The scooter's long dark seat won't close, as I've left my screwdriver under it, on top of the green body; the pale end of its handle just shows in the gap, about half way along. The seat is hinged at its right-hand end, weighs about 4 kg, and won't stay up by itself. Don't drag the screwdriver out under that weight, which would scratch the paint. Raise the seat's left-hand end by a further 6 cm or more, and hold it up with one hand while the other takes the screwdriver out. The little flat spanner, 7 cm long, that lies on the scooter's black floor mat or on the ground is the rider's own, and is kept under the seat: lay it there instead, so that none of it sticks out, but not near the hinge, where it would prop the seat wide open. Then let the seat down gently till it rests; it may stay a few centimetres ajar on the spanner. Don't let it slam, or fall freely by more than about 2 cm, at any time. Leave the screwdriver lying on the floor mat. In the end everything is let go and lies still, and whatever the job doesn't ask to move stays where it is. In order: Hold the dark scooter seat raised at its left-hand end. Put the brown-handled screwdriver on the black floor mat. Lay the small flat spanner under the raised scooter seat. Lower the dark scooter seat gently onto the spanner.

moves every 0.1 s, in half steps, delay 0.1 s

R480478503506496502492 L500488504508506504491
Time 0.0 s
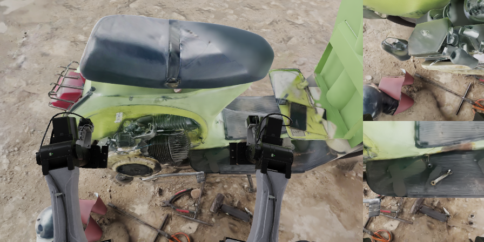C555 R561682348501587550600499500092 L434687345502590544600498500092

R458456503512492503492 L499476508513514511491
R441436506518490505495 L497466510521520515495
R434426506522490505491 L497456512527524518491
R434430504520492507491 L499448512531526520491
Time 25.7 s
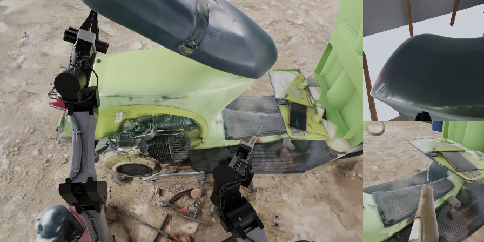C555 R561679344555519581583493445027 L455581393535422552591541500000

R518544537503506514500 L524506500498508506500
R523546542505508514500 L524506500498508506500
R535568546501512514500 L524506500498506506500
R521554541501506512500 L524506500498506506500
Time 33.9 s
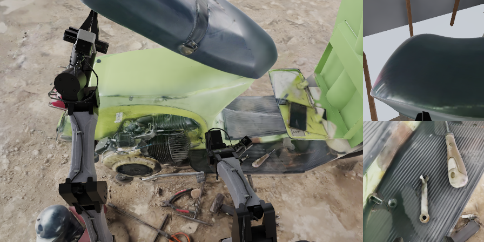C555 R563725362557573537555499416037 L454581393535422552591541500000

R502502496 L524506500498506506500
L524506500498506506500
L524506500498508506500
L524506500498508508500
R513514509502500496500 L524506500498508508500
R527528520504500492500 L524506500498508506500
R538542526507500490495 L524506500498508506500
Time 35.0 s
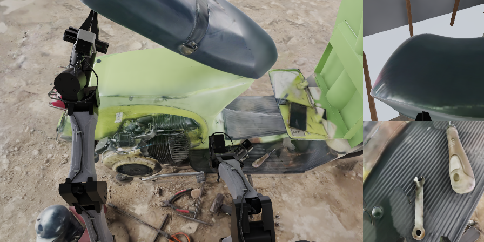C555 R568735365559571537556497417030 L454581393535422552591541500000

R534516532513500489500 L524506500498506506500
R528512526511500491500 L524506500498506506500
R527512518508502493500 L524506500498508506500
R525518514506502492500 L524506500498508508500
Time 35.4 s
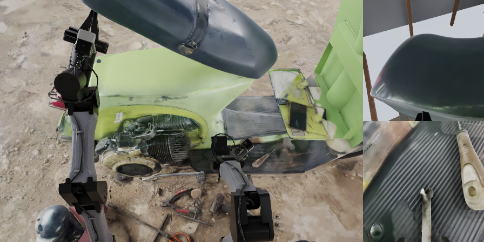C555 R570738368560569540557499418030 L454581393535422552591541500000

R523518511504502492500 L524506500498508508500
R521514509504502494500 L524506500498508506500
R520512503502502494500 L524506500498508506500
R518512499500502496495 L524506500498508506500
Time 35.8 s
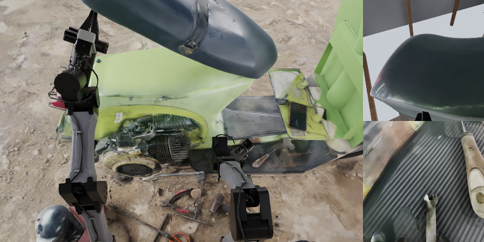C555 R571739370561567542557500418030 L454581393535422552591541500000

R516512497498502496495 L524506500498508506500
R516512497498502496492 L524506500498508506500
R516512497498502496492 L524506500498508506500
R514512495496502496492 L524506500498508506500
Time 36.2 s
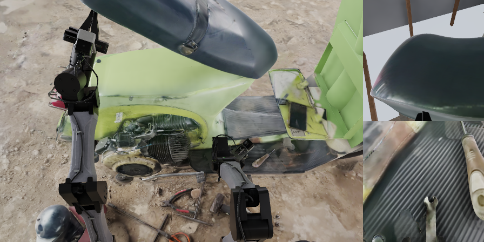C555 R572739370562566543556501417020 L454581393535422552591541500000

R510512493496502498492 L524506500498508506500
R506512492494502498492 L524506500498508506500
R505512490494502500494 L524506500498506506500
R503512488494500500495 L524506500498506506500
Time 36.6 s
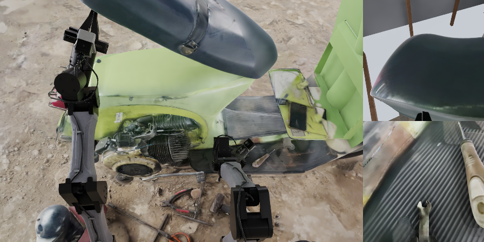C555 R573739371563565543556501417010 L454581393535422552591541500000

R501510490494500500495 L524506500498508506500
R501510490494500502495 L524506500498508508500
R501510490494500502495 L524506500498508508500
R501502488494500502506 L524506500498508506500
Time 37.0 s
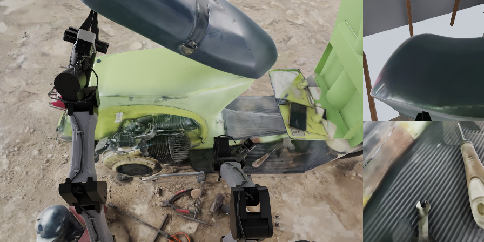C555 R573739371563564543556501417009 L454581393535422552591541500000

R499492488494500502500 L524506500498508506500
R497482480494500502500 L524506500498508506500
R494470474494500502500 L524506500498508506500
R494470476 L524506500498508506500
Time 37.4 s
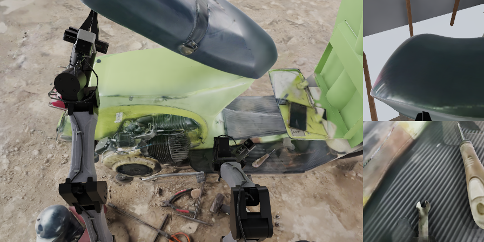C555 R573739370563565542556500417009 L454581393535422552591541500000

R493472484 L524506500498508506500
R492472496 L524506500498508506500
R492472499 L524506500498508506500
R492472501506500502500 L524506500498508506500
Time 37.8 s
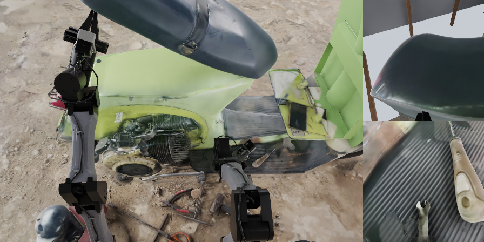C555 R574739368564566540555496417009 L454581393535422552591541500000

R492472501506500502500 L524506500498508506500
R492472505508500502500 L524506500498508506500
R491472513510500503500 L524506500498506506500
R491474519514500503500 L524506500498506506500
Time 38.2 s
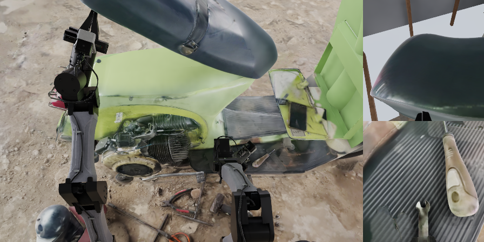C555 R574738364564568536555493417009 L454581393535422552591541500000

R493474524514500503500 L524506500498508506500
R493478522514498503500 L524506500498508508500
R493482520512498501500 L524506500498508508500
R495490514508498501500 L524506500498508506500
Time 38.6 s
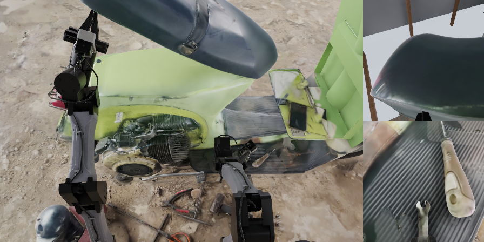C555 R574736366564567538554496416009 L454581393535422552591541500000

R495496514506498500500 L524506500498508506500
R497496512 L524506500498508506500
R497498510 L524506500498508506500
R498500506 L524506500498508506500
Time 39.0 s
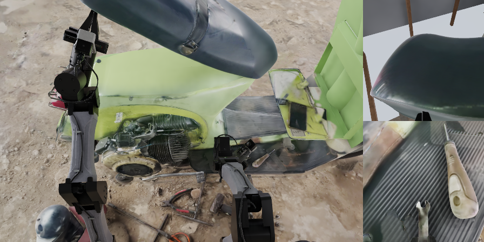C555 R573735367563566540555498416009 L454581393535422552591541500000

L524506500498508506500
L524506500498508506500
L524506500498508506500
L524506500498508506500
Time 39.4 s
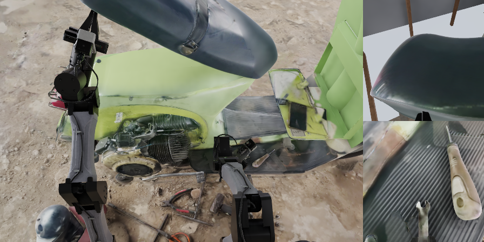C555 R573735367563566541555499417009 L454581393535422552591541500000

L524506500498508506500
L524506500498508506500
L524506500498506506500
L524506500498506506500
L524506500498508506500
L524506500498508508500
R492484475 L524506500498508508500
R481466453 L524506500498508506500
R476434438502486498500 L524506500498508506500
R480412429506472496500 L524506500498508506500
R479406423506462494500 L524506500498508506500
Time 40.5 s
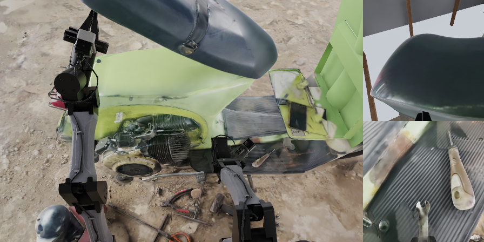C555 R569724364560563550560506420009 L454581393535422552591541500000

R471416424499454492500 L524506500498508506500
R454420431493452492500 L524506500498508506500
R444424436491450489500 L524506500498508506500
R435418444491450489500 L524506500498508506500
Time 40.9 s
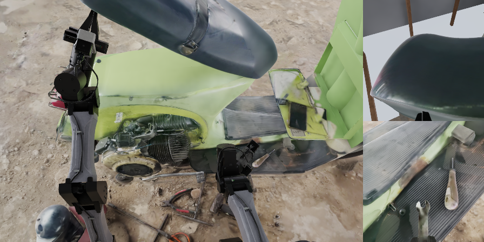C555 R563706355549557567576510436009 L454581393535422552591541500000

R433404450497454490500 L524506500498508506500
R431402454497456492500 L524506500498506506500
R429404453497458492500 L524506500498506506500
R429410457497460490500 L524506500498508506500
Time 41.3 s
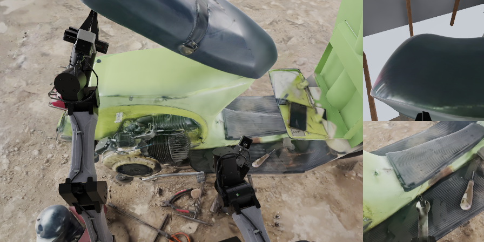C555 R551686350532551580590511457009 L454581393535422552591541500000

R428414461499462490500 L524506500498508508500
R430418470499464488500 L524506500498508508500
R431420478499468486500 L524506500498508506500
R429420487501470484500 L524506500498508506500
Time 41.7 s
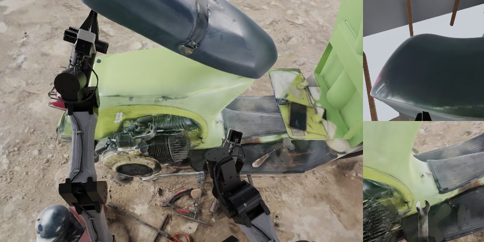C555 R536667345510546588597514481009 L454581393535422552591541500000

R428424495503472484500 L524506500498508506500
R424430505505470482500 L524506500498508506500
R421430511507470482500 L524506500498508506500
R414432523509468485500 L524506500498508506500
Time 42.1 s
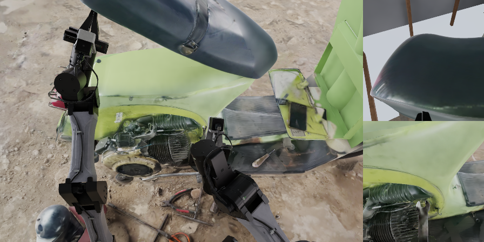C555 R520654347494543590599511501009 L454581393535422552591541500000

R408430530511464487500 L524506500498508506500
R412448537509466489500 L524506500498508506500
R411462539507464490500 L524506500498508506500
R413468541508464493500 L524506500498508506500
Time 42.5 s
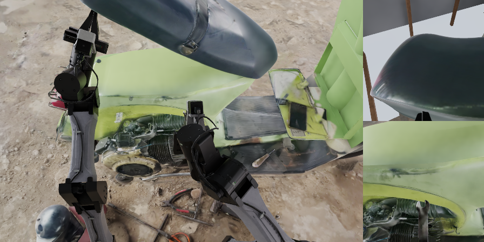C555 R507644353483539590598505516009 L454581393535422552591541500000

R438474528508474497500 L524506500498508506500
R440476534510474499500 L524506500498506506500
R437474544510474501500 L524506500498506506500
R426470557512470503500 L524506500498508506500
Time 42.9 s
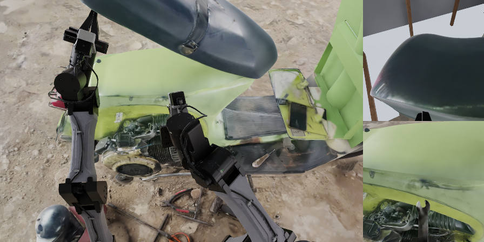C555 R497642357472539588595502530009 L454581393535422552591541500000

R445476551510478503500 L524506500498508508500
R447486553510478501500 L524506500498508508500
R444484557512476503500 L524506500498508506500
R438480568514474503500 L524506500498508506500
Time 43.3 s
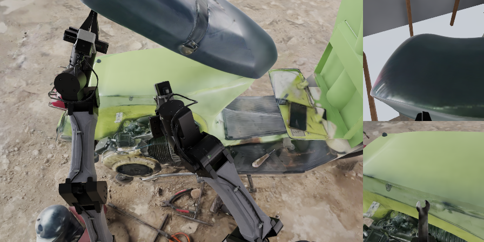C555 R489641365463538585592501539009 L454581393535422552591541500000

R445484583516478505500 L524506500498508506500
R456488591518482507500 L524506500498508506500
R468486596519486509500 L524506500498508506500
R474476595521490511500 L524506500498508506500
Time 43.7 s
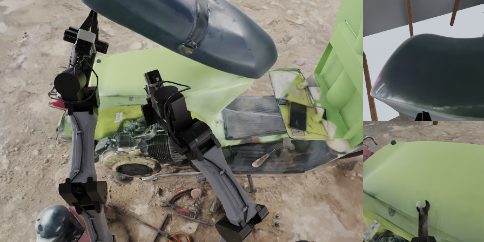C555 R482644378457535583589500546009 L454581393535422552591541500000

R478470569519490511500 L524506500498508506500
R480470559519492511500 L524506500498508506500
R487472553517492511500 L524506500498508506500
R488472557517494511500 L524506500498508506500
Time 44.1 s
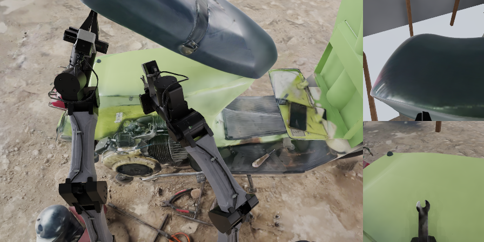C555 R479643387454530584588500548009 L454581393535422552591541500000

R490480556515494509500 L524506500498506506500
R493484542512496507500 L524506500498506506500
R494488534510496505500 L524506500498508506500
R498486530510496505500 L524506500498508508500
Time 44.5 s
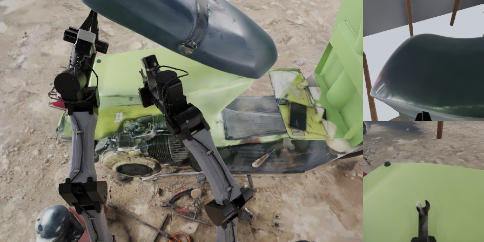C555 R477643392452527584587501549009 L454581393535422552591541500000

R498488532510496505500 L524506500498508508500
R500494534508496502500 L524506500498508506500
R500500530506496502500 L524506500498508506500
R500506524504498500500 L524506500498508506500
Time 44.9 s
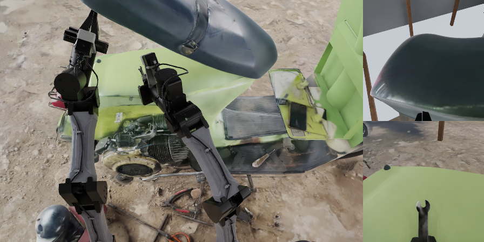C555 R477643395452526584587501550009 L454581393535422552591541500000

R501506518 L524506500498508506500
R501506518 L524506500498508506500
R503506518 L524506500498508506500
R501506518502498500518 L524506500498508506500
R503506516502498500518 L524506500498508506500
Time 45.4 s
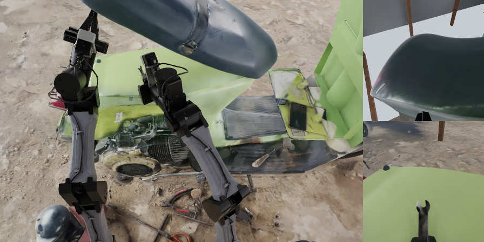C555 R477643395451525584587501550015 L454581393535422552591541500000

R503504516502498500512 L524506500498508506500
R503504516 L524506500498508506500
R501506516 L524506500498508506500
R499506512 L524506500498506506500
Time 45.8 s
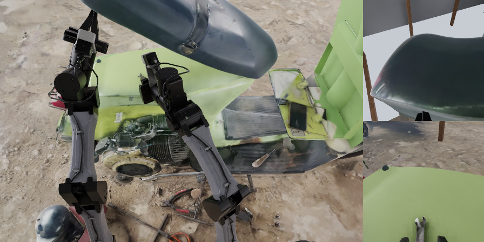C555 R478643396451525584586501550027 L454581393535422552591541500000

R496504508 L524506500498506506500
R498504504 L524506500498508506500
R498506502 L524506500498508508500
L524506500498508508500
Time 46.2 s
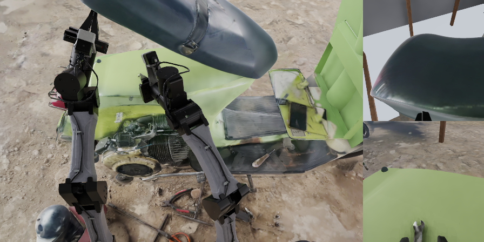C555 R477643397450524583586500551027 L454581393535422552591541500000

L524506500498508506500
L524506500498508506500
L524506500498508506500
L524506500498508506500
L524506500498508506500
L524506500498508506500
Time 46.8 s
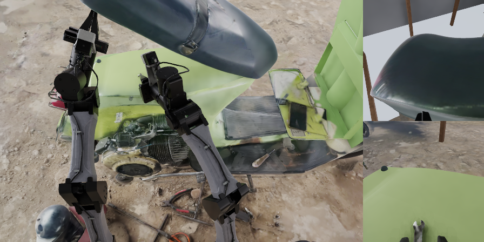C555 R477644397450525583586500551027 L454581393535422552591541500000

L524506500498508506500
L524506500498508506500
L524506500498508506500
R509490487 L524506500498508506500
R518480473 L524506500498508506500
R533480448498504500500 L524506500498506506500
R547480423 L524506500498506506500
R549480423496506500500 L524506500498508506500
R549480421496508500506 L524506500498508508500
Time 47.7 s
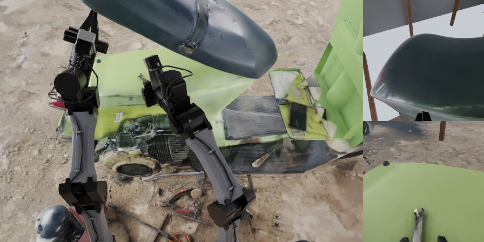C555 R481643390450526583586500551027 L454581393535422552591541500000

R551484423496510500506 L524506500498508506500
R547496429494510500500 L524506500498508506500
R549490421496510500500 L522512499495508512500
R552484413496510502500 L520518499495510518500
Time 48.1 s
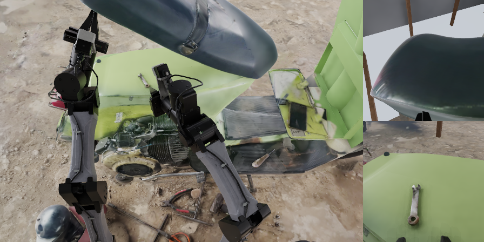C555 R488643382453527584587499549032 L454581393535422552591541500000

R547490421494510500500 L520520499493510518500
R555496419494512500516 L516528499491508523500
R559508422492514499516 L516534499490506527500
R559520426490514497509 L516538499488506529500
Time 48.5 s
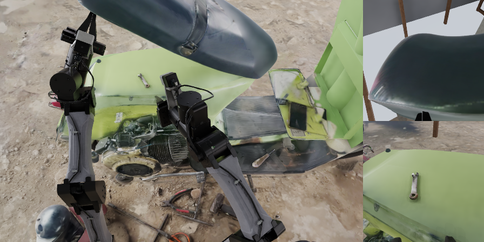C555 R494642371456528585589499546047 L453583393543426552587549499000

R563520426490516497518 L514544499488504531500
R567522426490518497517 L512548499486502531500
R569528426488518497509 L512550499488500531500
R573530426488518497518 L512552499488500531500
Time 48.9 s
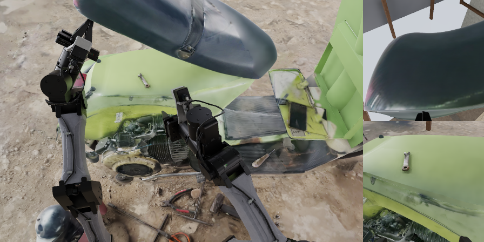C555 R503646361461532587591499541065 L451589393552435556578562498000

R575532425488518497517 L514550499490498529500
R573534428488518497509 L514550497492498528500
R553524447490516497500 L514554497494496530500
R534516468492512498500 L514560497496494532500
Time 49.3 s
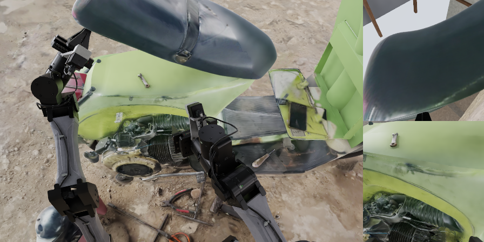C555 R512649351467534588594500535082 L447596393560446559568574499000

R519514483494508498500 L514564497498494534500
R513514489494506498500 L514564495498494534500
R511512489494506498500 L516562495500494534500
R511506487496506500500 L518560495502494532500
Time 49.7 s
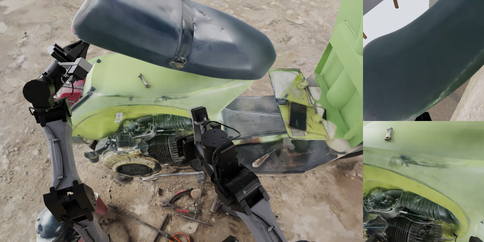C555 R513650351469536588594499534082 L444607393566460563551586501000

R511502487 L522556493504496528500
R509498491 L523550491504496526500
R508496493 L525544490506496524500
R502496496 L527538488508496525500
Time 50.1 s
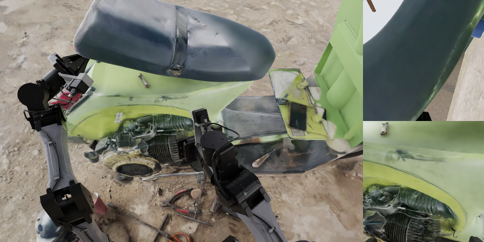C555 R514651349471537588595500531082 L441620394573475564532595500000

L529530488513494521500
L531520486517492521500
L531512484515492515500
L531506482511494511500
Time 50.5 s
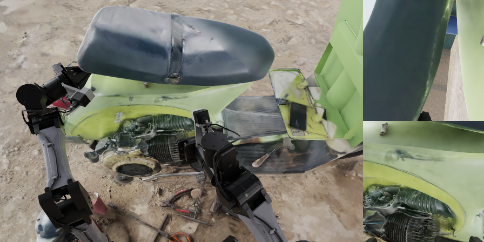C555 R514651349471537588595500531082 L440633394578488561515599500000

L531506482507494508500
L531506482506494506500
L531506482506492502500
L531506482506492500500
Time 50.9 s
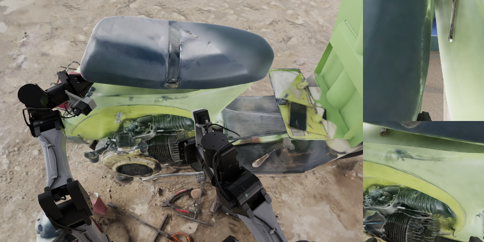C555 R514651349471537588595500531082 L440643394581495558507600499000

L529498482506490498500
L529488480508488497500
L529480482512488497500
L529478482512488497500
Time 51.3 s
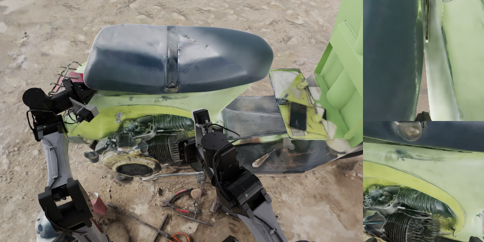C555 R514651349471537588595500531082 L440650394581496559507600497000

L529486478512492499500
L528494474510496499500
L528500472506500498500
L528506470
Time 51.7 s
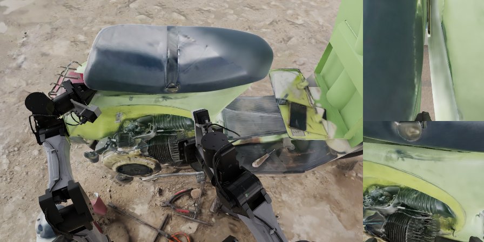C555 R514651349471537588595500531082 L439650394577492563507600503000

L528510468498506498500
L526516466496508498500
L522516461492504496500
L517516457490500495500
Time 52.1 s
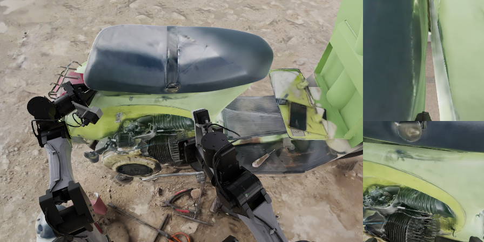C555 R514651349471537588595500531082 L439650394575489565507599509000

L513516455488496493500
L507514456490492493500
L499514460492488494500
L490514465494484494500
